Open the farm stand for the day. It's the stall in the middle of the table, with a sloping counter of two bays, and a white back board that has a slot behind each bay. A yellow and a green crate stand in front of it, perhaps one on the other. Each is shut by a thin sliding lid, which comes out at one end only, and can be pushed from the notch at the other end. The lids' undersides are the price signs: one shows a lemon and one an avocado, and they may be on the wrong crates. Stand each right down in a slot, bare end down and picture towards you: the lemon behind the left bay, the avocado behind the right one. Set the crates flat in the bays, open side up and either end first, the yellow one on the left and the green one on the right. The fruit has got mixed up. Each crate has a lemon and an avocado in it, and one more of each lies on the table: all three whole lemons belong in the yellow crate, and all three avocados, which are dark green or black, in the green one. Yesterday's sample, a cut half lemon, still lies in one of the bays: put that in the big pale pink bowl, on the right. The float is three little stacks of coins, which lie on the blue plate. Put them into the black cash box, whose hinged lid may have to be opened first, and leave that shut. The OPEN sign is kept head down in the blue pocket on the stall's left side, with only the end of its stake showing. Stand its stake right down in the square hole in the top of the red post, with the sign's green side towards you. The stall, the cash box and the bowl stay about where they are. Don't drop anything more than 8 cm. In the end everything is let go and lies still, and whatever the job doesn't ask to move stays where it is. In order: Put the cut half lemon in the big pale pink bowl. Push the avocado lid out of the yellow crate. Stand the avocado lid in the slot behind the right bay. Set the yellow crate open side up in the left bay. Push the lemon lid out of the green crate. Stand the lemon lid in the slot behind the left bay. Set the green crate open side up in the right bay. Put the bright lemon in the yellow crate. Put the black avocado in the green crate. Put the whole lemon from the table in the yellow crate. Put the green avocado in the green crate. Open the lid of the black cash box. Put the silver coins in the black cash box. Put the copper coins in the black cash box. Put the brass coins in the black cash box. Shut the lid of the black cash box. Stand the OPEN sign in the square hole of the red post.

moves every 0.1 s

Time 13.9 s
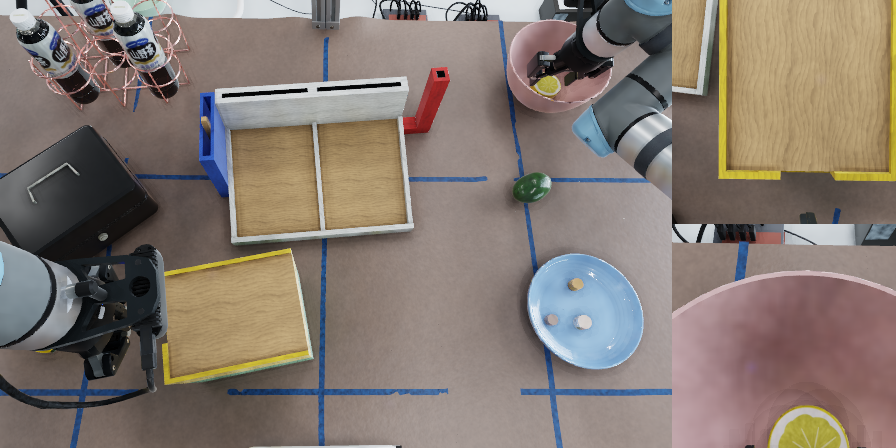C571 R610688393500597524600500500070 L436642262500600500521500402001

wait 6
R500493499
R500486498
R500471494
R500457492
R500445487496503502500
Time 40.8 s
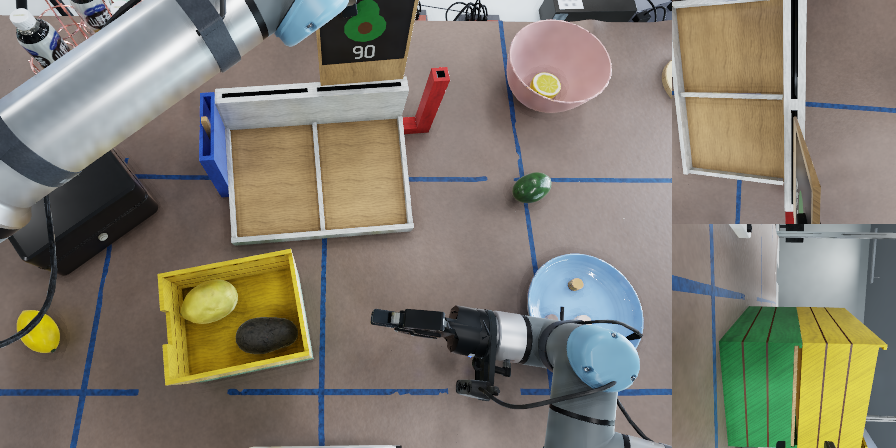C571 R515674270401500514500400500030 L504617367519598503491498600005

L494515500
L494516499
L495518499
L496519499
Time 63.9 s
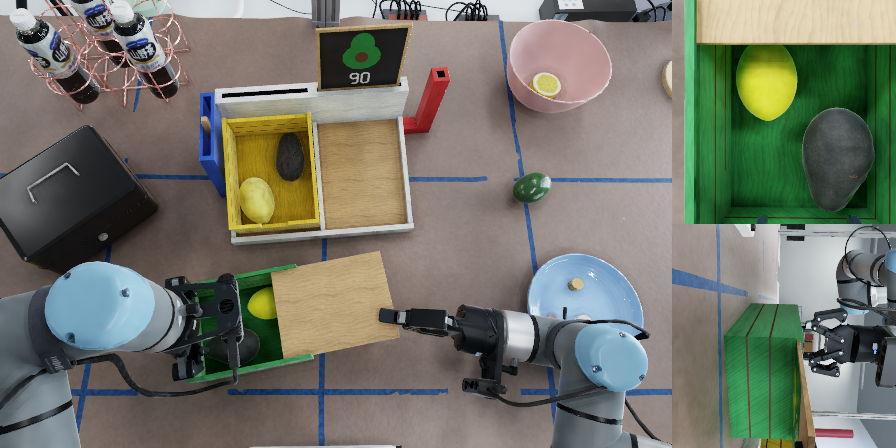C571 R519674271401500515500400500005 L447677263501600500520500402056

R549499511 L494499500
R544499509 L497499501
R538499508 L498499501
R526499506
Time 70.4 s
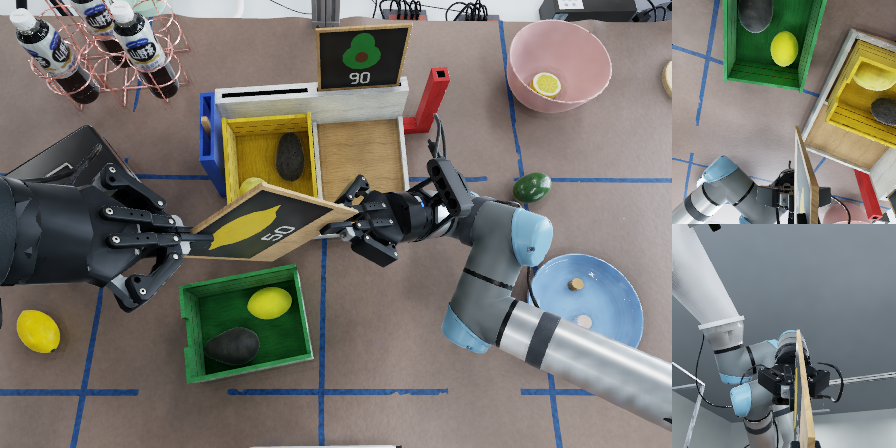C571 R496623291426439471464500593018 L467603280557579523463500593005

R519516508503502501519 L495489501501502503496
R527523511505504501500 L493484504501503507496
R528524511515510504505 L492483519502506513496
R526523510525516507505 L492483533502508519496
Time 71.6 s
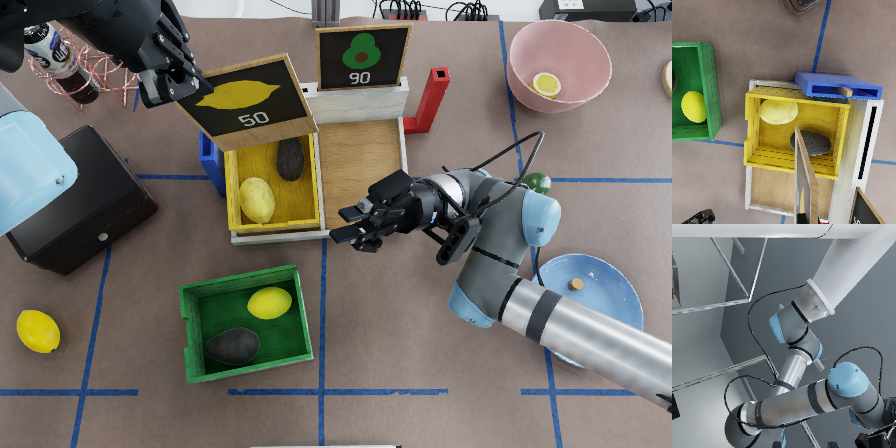C571 R500630292426447459535417544035 L463600326523596513484491598005

R475502492577541537500 L497513613490507510496
R474503491578539539500 L497514607491506508496
R472505490580537541500 L497517590492505505496
R471506489582534542500 L498520574494504503496
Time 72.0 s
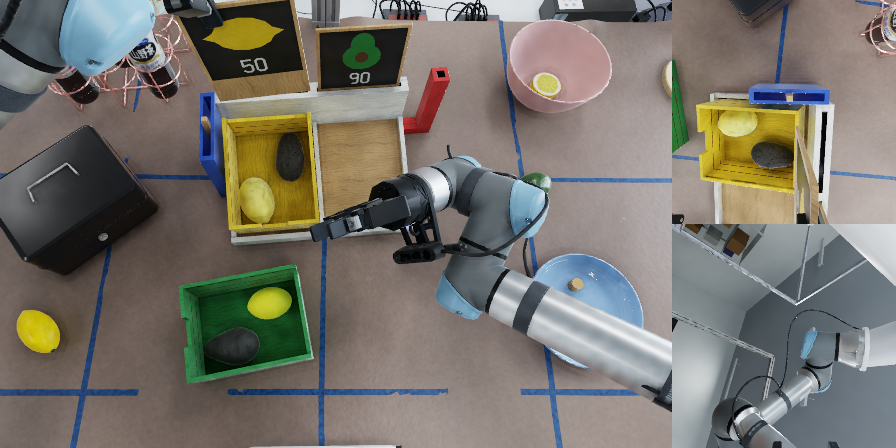C571 R494631290426453451562425479035 L462605351516599504489498599005

R470508488584527543500 L499522551497503501496
R469509487587520542500 L499524533
R469512486589509538500 L500521518
R470515486591500534500 L501518509
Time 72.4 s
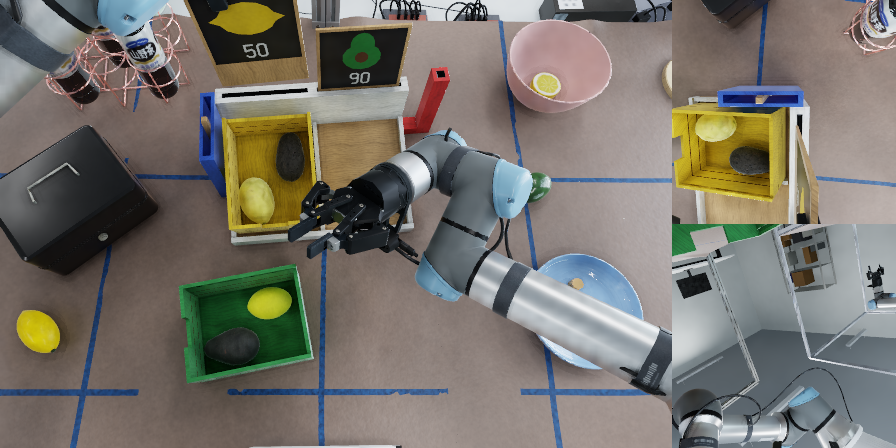C571 R487632286430468436570480432035 L462610361516599502491500600005

R472519488590489528500 L502512504
R474522490589481523500 L502509501
R476524492586473520500 L500506500
R478526494584467518500 L500504500
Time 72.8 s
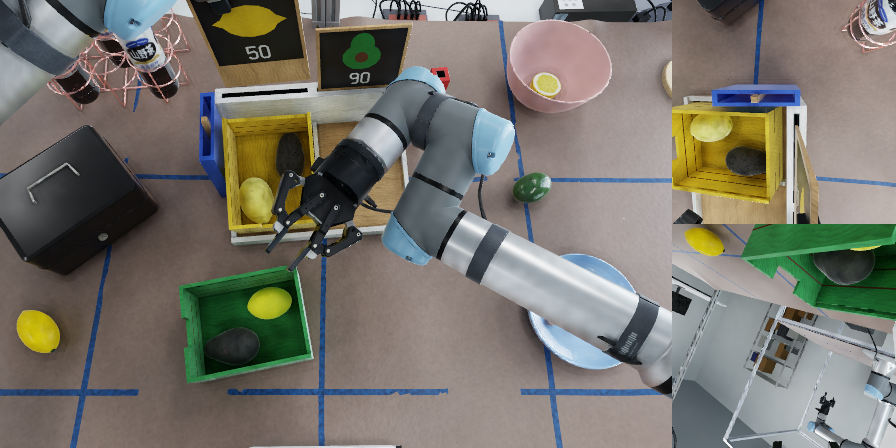C571 R480638282442511419576543451035 L462612362516599502491499600005

R481527497580461517500 L500502499
R481528499576457517500 L500502499
R483529501572452516500
R485530498568447514500
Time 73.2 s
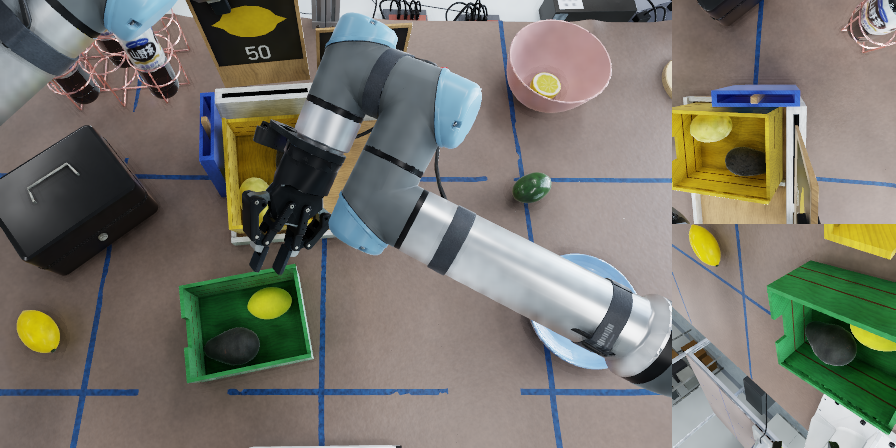C571 R475645281464556426574566514035 L462612362516599502491500600005

R486531499564443513500
R486532500561440511500
R487534502557437510500
R487536503555434508500
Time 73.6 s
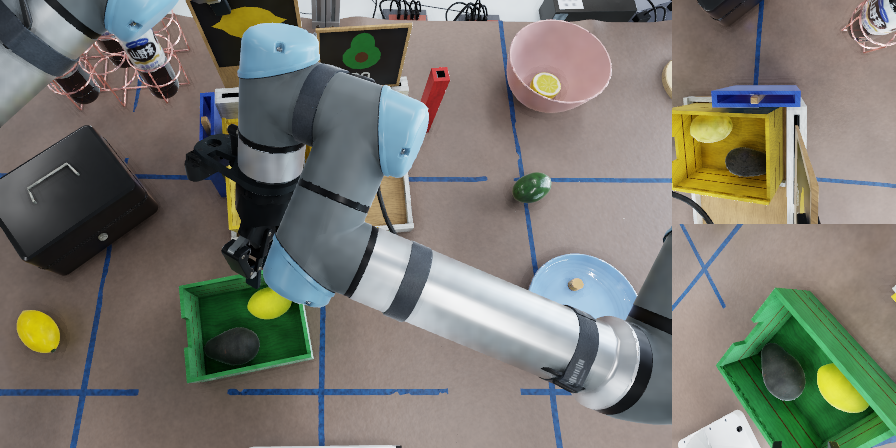C571 R473652281485584448550551570035 L462612362516599502491500600005

R487533504550437506500
R488530504546441504500
R489523503537451502500
R491519502530461501500
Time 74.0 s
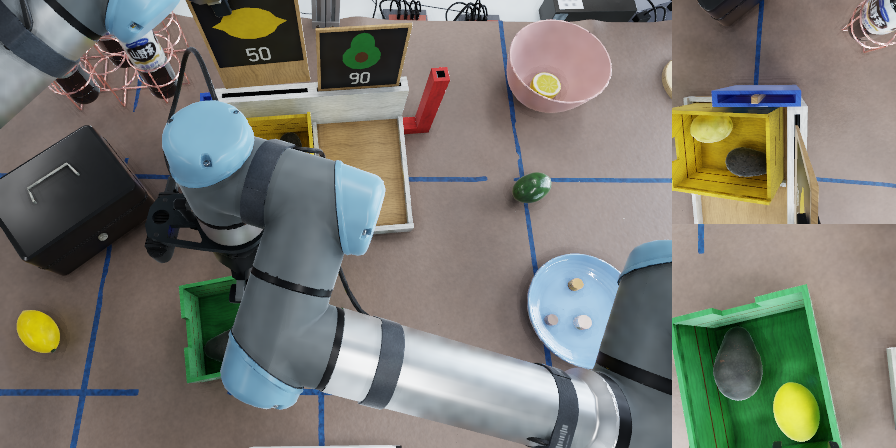C571 R470661282499599487498513599035 L462613362516599502491500600005

R495514501520474500500
R497509500512484500500
R498505500506492500500
R500503500503496500500
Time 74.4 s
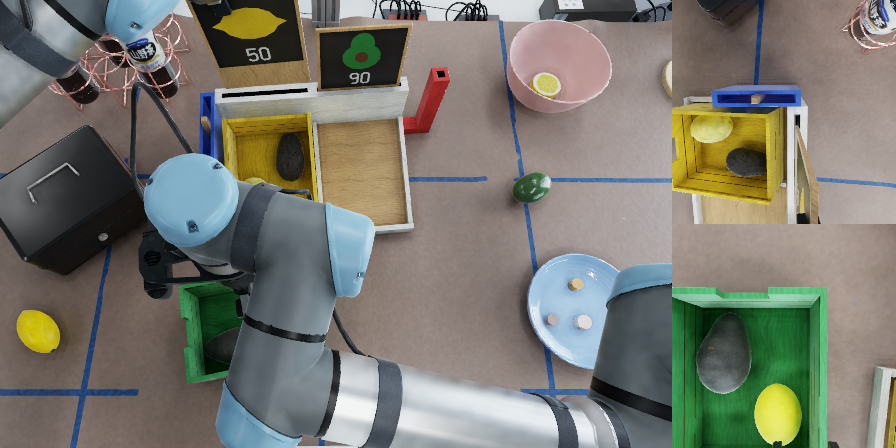C571 R469663282500600499482501598035 L462613362516599502491500600005

R500502500
R501502499
R501502499
R501502499
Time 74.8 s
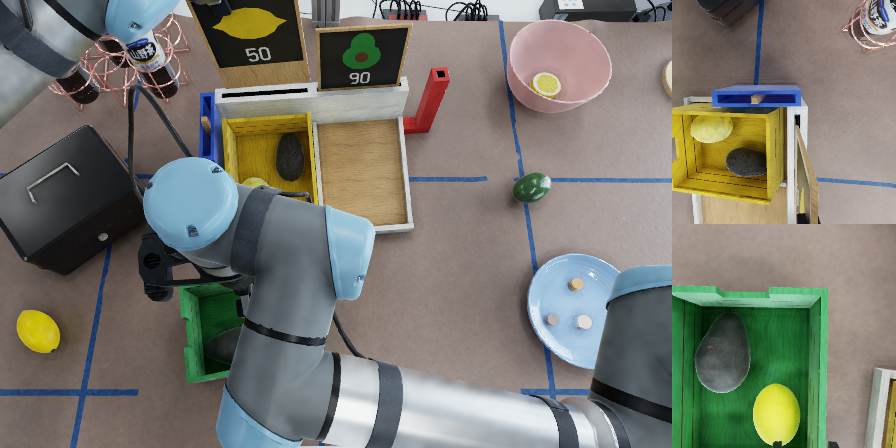C571 R468663282500600500480500598035 L462613362516599502491500600005

R501502499
hold
L500501500
L499502501
L499504501
L498506501
L497508501
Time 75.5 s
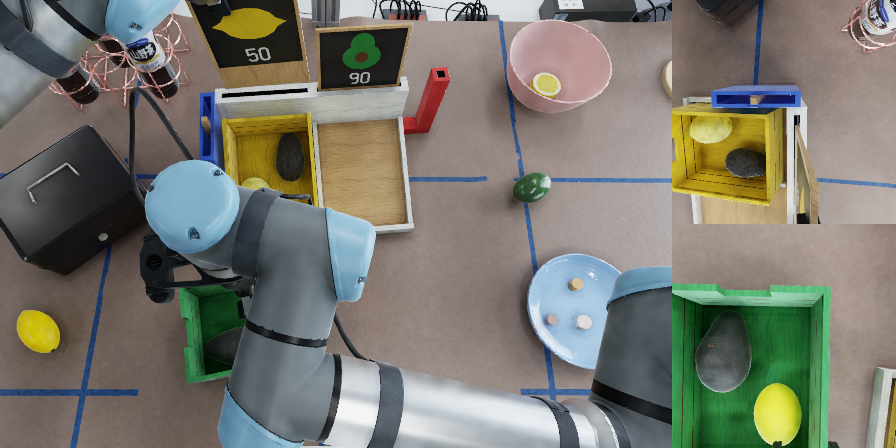C571 R469664282500600500480500598035 L462613362516599502491499600005

L497509501500499500496
L497509500
L498508500
L498506500
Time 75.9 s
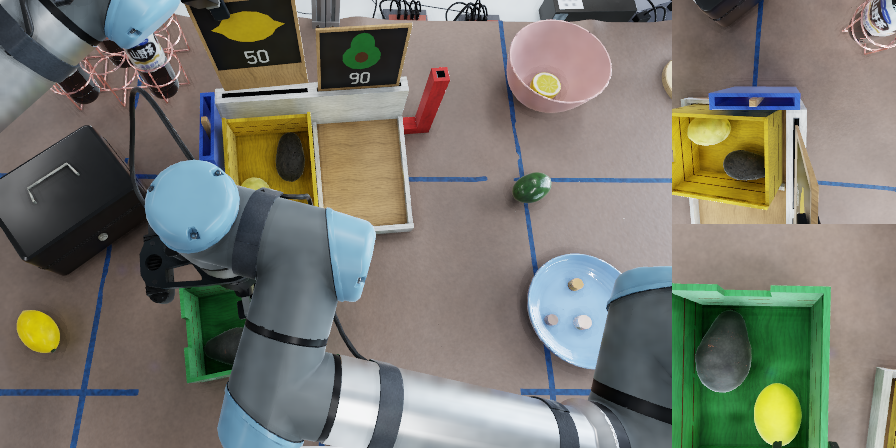C571 R469664282500600500480500598035 L461615362516599502491499600005

L499504500
L500503500
L500502500
hold
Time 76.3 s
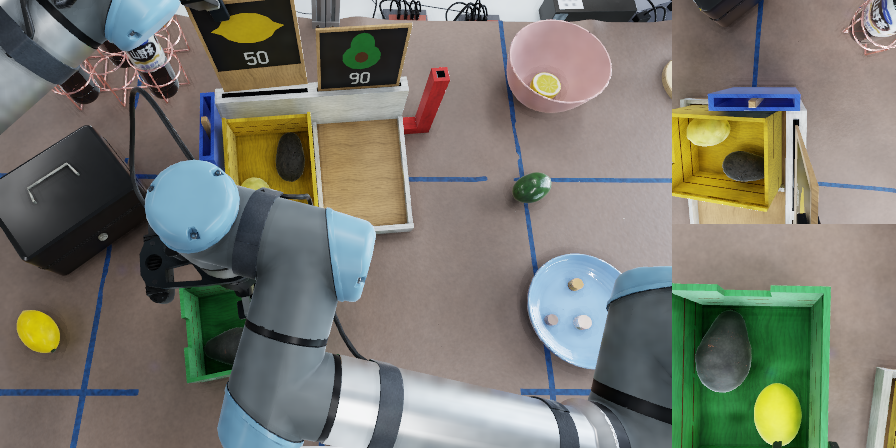C571 R469664282500600500480500598035 L461615362516599502490499600005

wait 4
L500501500
hold
L500503500
L499505500
L498507500
L497509500
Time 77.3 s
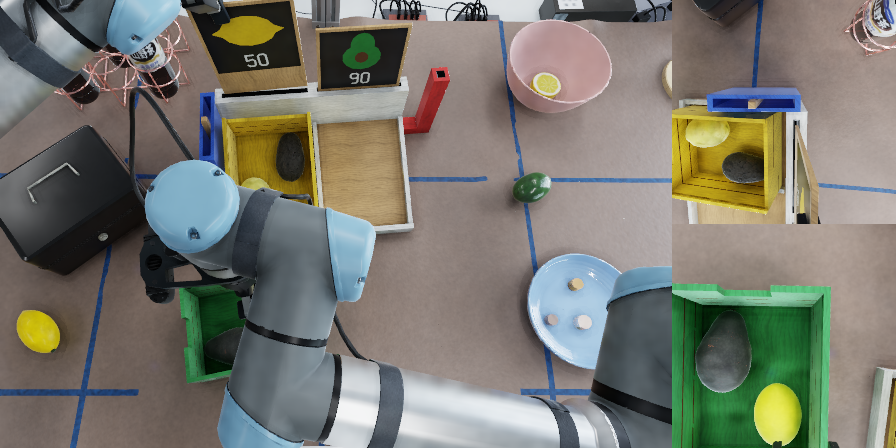C571 R469664282500600500480500598035 L461617362516599502490500600005

L497510500
L496510500
L497511500
L497511500
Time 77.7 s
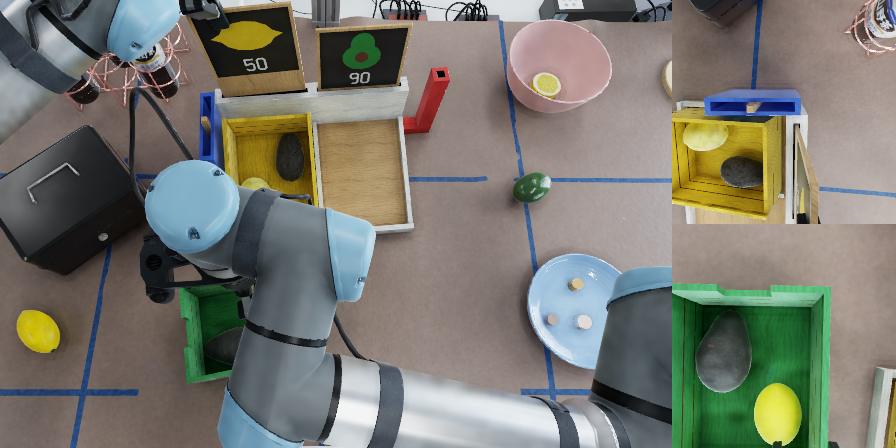C571 R469664282500600500480500598035 L460619362516599502490500600005

L498512500
L499513500500500501496
L500514500
L501514500
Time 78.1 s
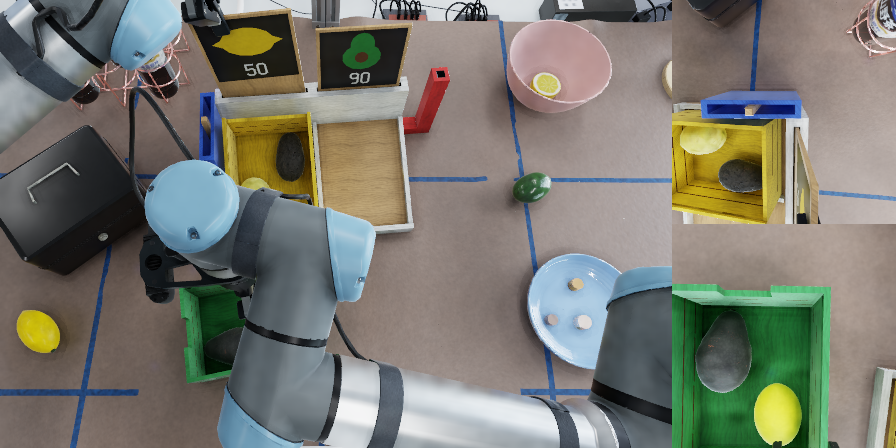C571 R469664282500600500480500598035 L460622362516599502490499600005

L502515501500500502496
L502515501
L503515501
L503515501500500502496
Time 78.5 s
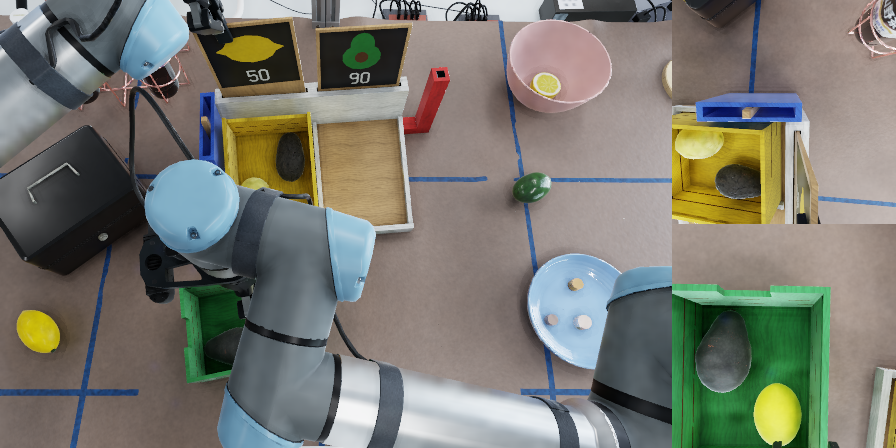C571 R469664282500600500480500598035 L460626362514599502490499600005

L504513500
L504512500
L504509500
L504507500
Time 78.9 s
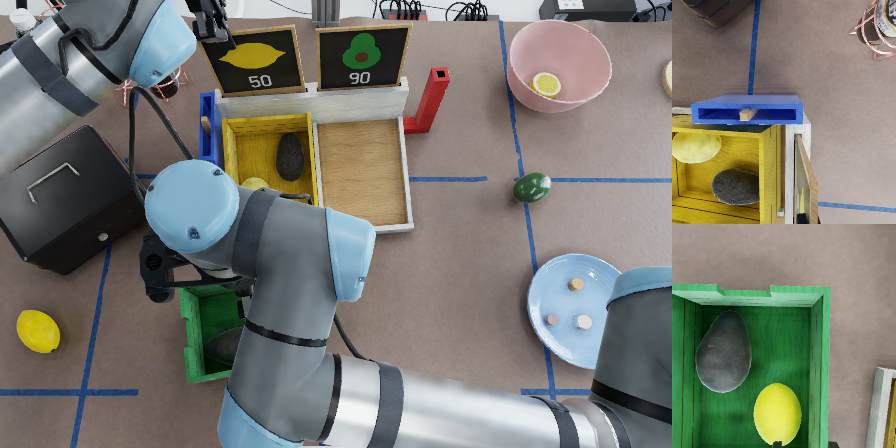C571 R469664282500600500480500598035 L460629362513599502490499600005

L503504500
L503502500
L502500500
L502499500
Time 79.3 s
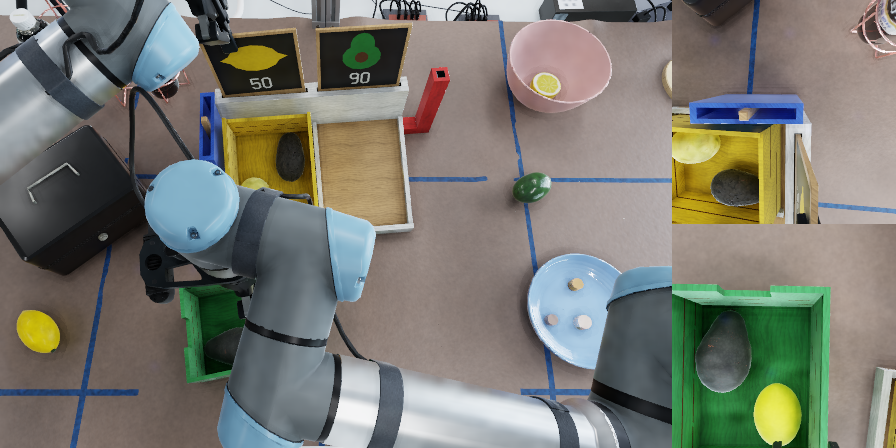C571 R469664282500600500480500598035 L461631362513599502490499600005

L502499500
L502499500
L501499500
L501498500
L501498500
L501498500
R496502502 L501498500500500501524
R493504504 L501498500500500501524
R488510506 L501494500500500501524
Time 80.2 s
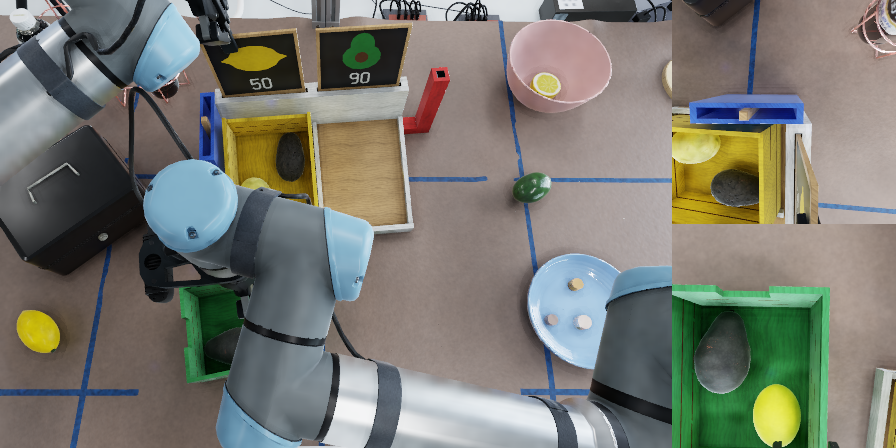C571 R468664282500600500480500598035 L461631362512599502490499600008

R484514508 L500489500500500500524
R483523509 L499481500500500500516
R482529509 L498473501
R485533508 L497467501
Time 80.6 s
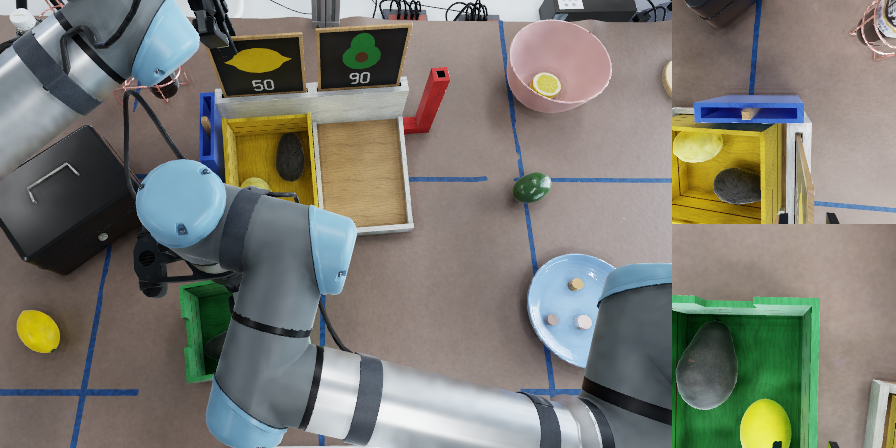C571 R464669284500600500480500598035 L461628362512599502490500600029

R488534506 L496465501
R492530503 L497468500
R495525501 L497472500
R497517499500500500465 L498480500
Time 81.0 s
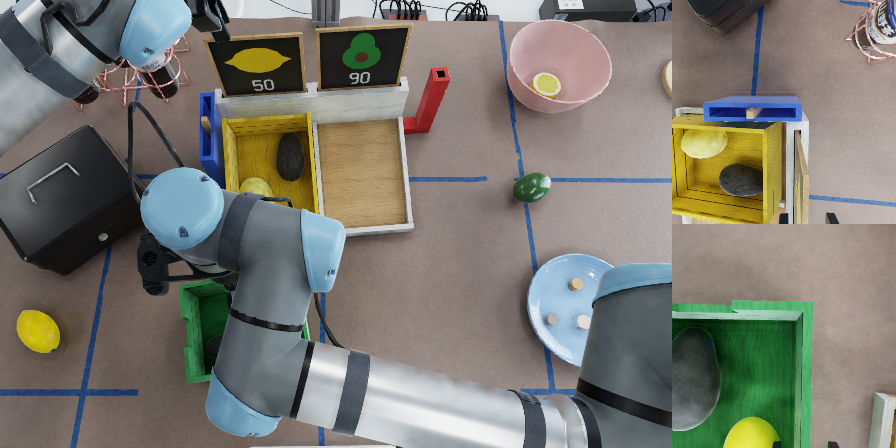C571 R462676286500600500481500598035 L460621362512599502490500600028

R498511499500500500465 L499486500
R498506498500500500465 L499491501
R498503498 L500494501
R498502498500499500474 L500496501
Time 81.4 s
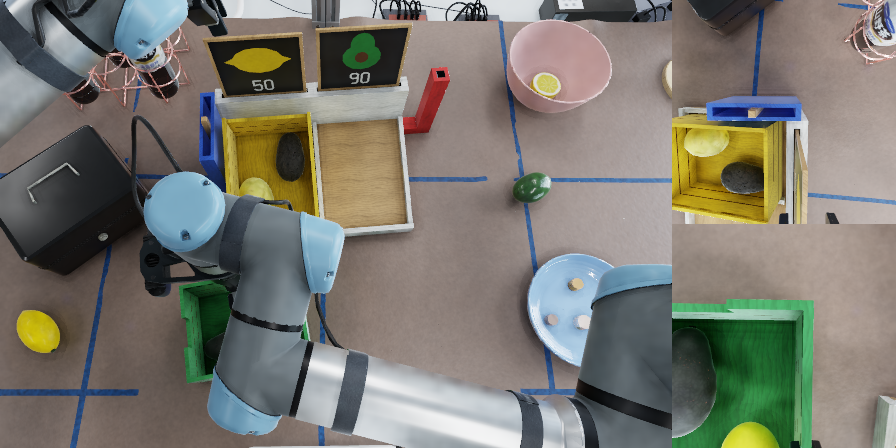C571 R462678286500600500481500598009 L459618362512599502490500600028

R499501498500499500489 L500497501
R499501498499499500492
R499501498499500500492
R499501498499500500492
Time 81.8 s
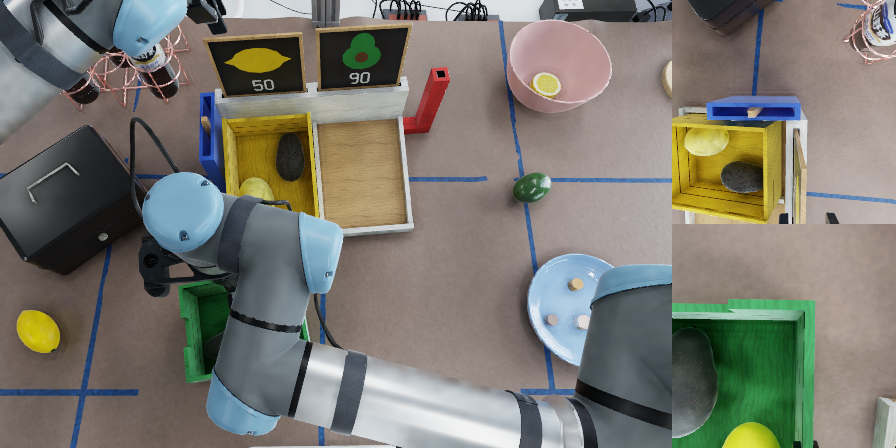C571 R462678286500600500480500598008 L459618362512599502490499600028

hold
hold
hold
hold
R501495499 L492502492501504501512
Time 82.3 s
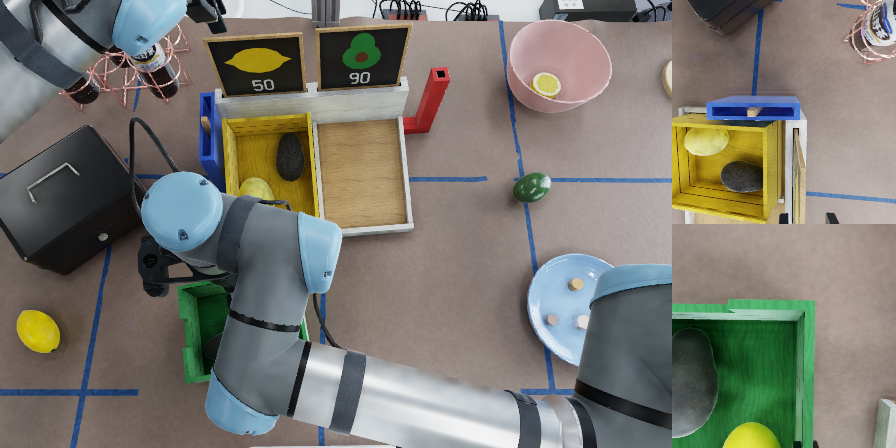C571 R462678286500600500480500598008 L460618362512599502490499600028

R501489500 L484502484501507501512
R502475500500502500492 L467504469502514503512
R503461502501504501492 L452507455503519504512
R509445505502513502492 L437509440504526506506
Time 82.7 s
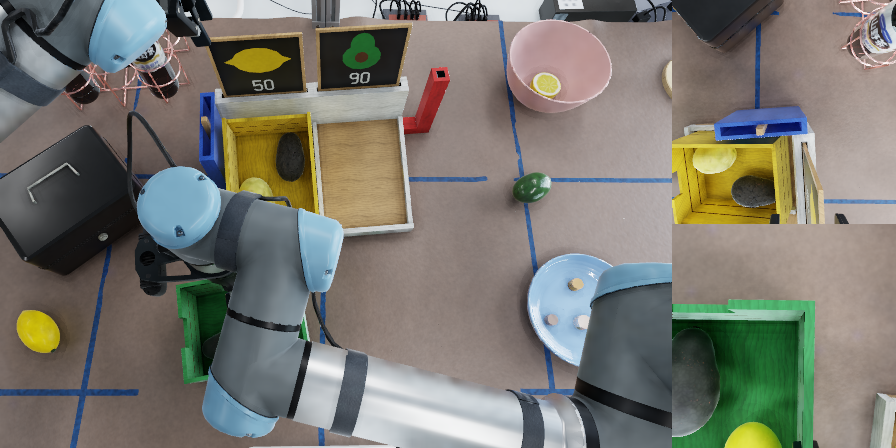C571 R462674285500600500482500598008 L453618356511599503500497600040

R514434508503522503492 L426511429505531507500
R527428513503535505492 L420515421506536508500
R540428517504545506492 L416518417506540509500
R554434522504552507492 L414524416507543510500
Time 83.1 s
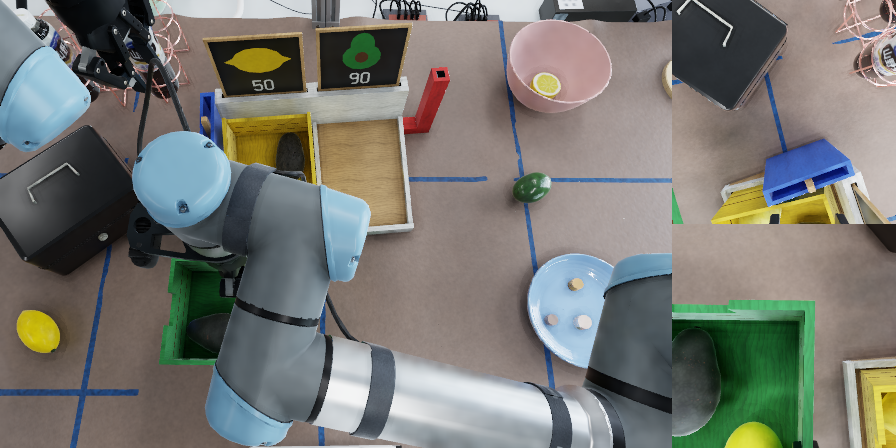C571 R467657288497600503507497600008 L435621339506600505529493596040

R563439526505556508492 L414528416507546510500
R572448530505558508492 L416536417508549511500
R578455533505558508492 L418542419508552511500
R583464536505558508492 L423552424509556512500
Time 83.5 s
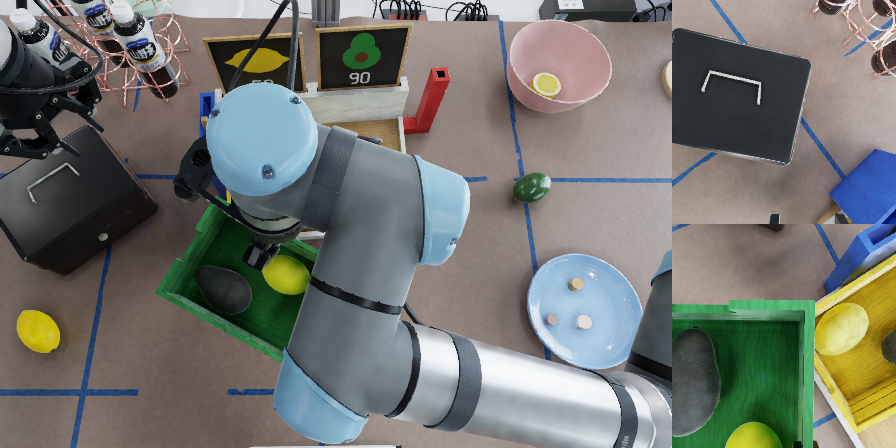C571 R483644295494599510552495585008 L415629319500599511564492576040

R585470538505558508492 L427560428509559513500
R587477540506558508492 L437564437509558513500
R588482542506558508492 L445565445509556512500
R587489545505554508492 L458557457507547510500
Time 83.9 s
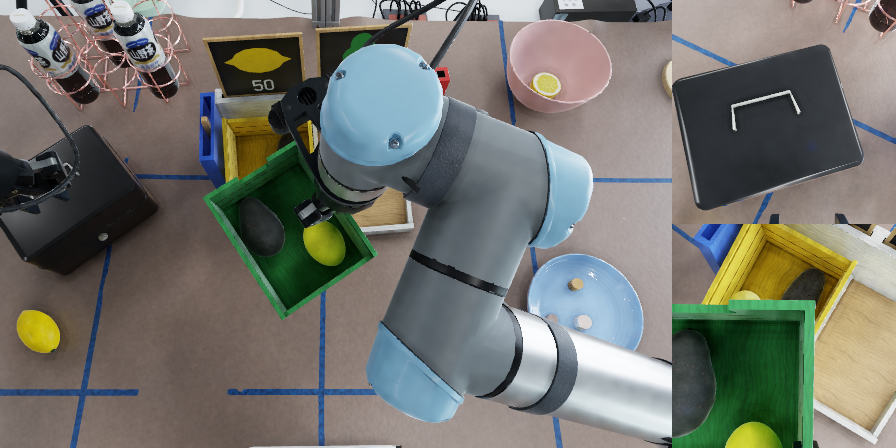C571 R503638304494598517586497551008 L399644304497598519593495537040

R586494548505550507492 L468548467506539508500
R579501550504540506492 L479533478504526506500
R573508551503531505492 L488521486503516504500
R559517548502520503492 L493512492502509502500
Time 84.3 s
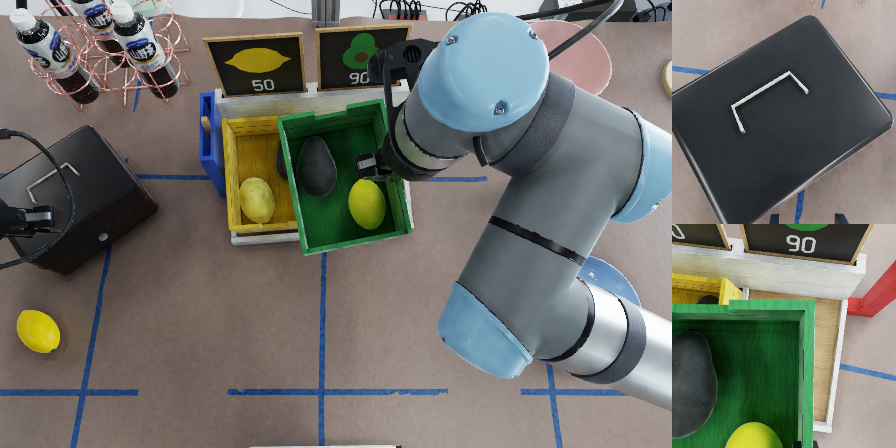C571 R522638316496597523598500518008 L393653298498597524599499512040

R547526545502512502492 L496507496501504501500
R532535537501506501492 L497505498
R520542530501503501492 L498503499
R511546523 L498503499
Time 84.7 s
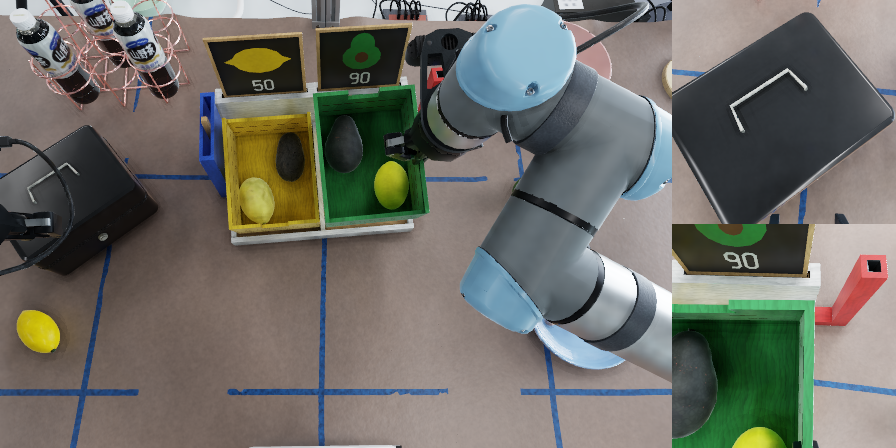C571 R530645326496597524599501510008 L393654298498597525600500510040

R506549518 L498502499
R503547515 L498502499
R501546512 L498502499
R501538509 L499502499
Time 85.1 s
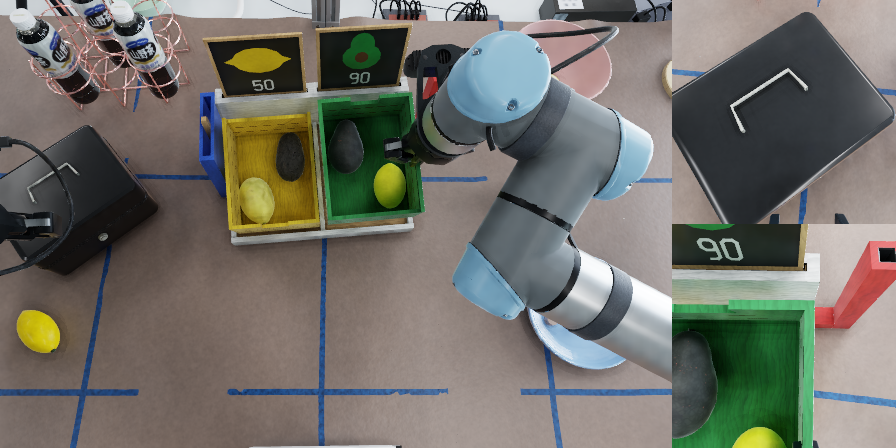C571 R531656330496597524600502510008 L393654297498597525600500510040

R501531506 L499502499
R501522504
R501514502
R501508501
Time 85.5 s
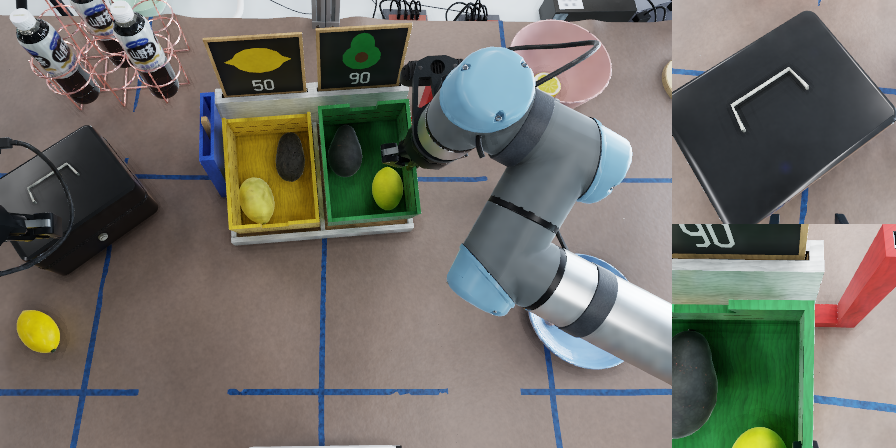C571 R531662331496597524600502510008 L393654297498597524600500510040

R501505500
R501503499
R501502499
hold
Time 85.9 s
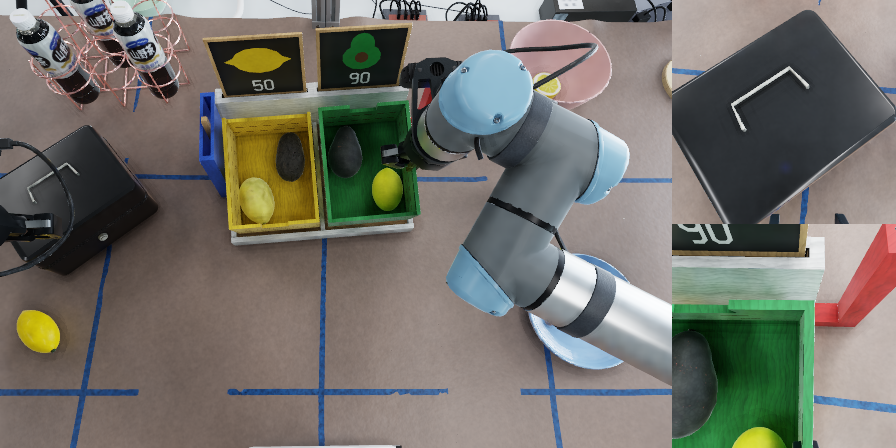C571 R531663331496597524600502510008 L393654297498597524600500510040

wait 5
R500500500
R500501500
R500503501
R499505501499501500492
R499507502
R499509502
R498510502
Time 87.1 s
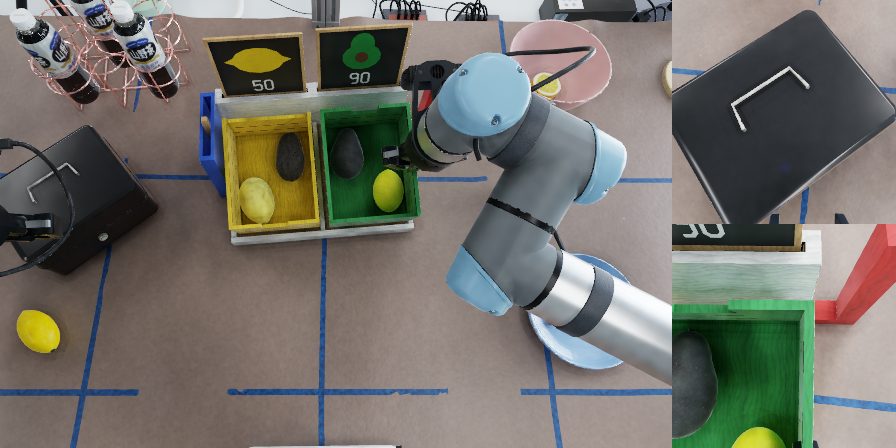C571 R532665331496597524600502509008 L393654297498597524600500510040

R497511503
R497512503
R497512503
R498510503
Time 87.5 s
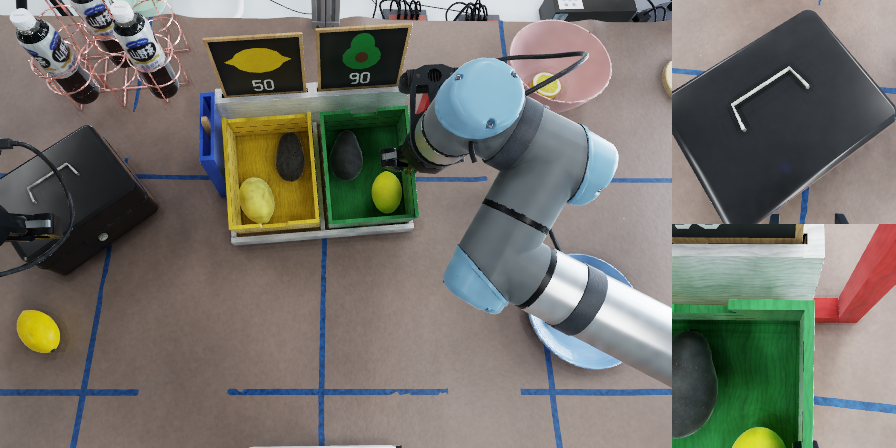C571 R531667332496597524600502509008 L393654297498597524600500510040

R498508503
R500500500
hold
hold
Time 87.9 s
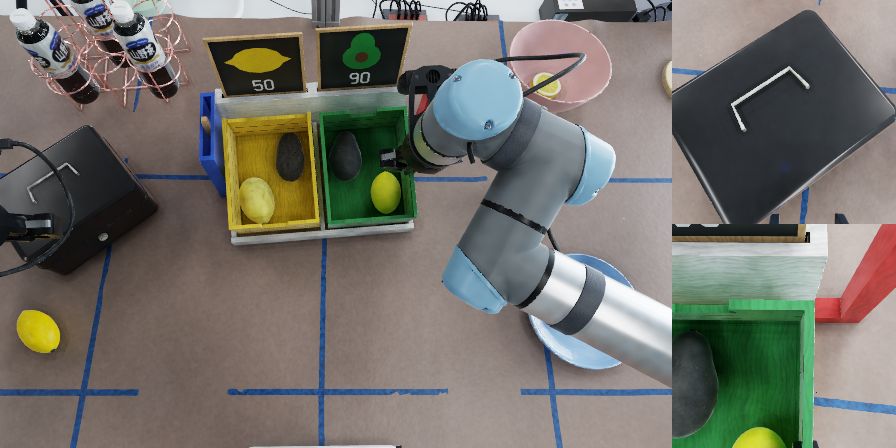C571 R531668332496597524600502509008 L393654297498597524600500510040

hold
R500497500
R500496500
R500494499
R500492499
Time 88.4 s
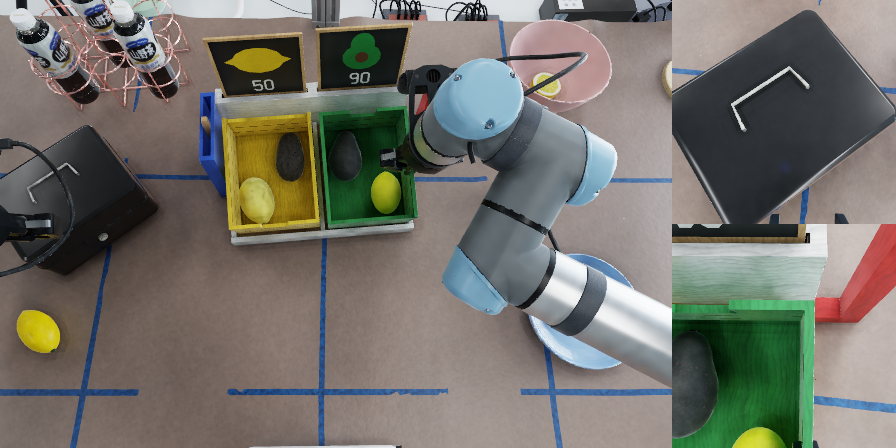C571 R531667332496597524600502509008 L393654297498597524600500510040

R500492500
R500492500
R500494501
R500496501
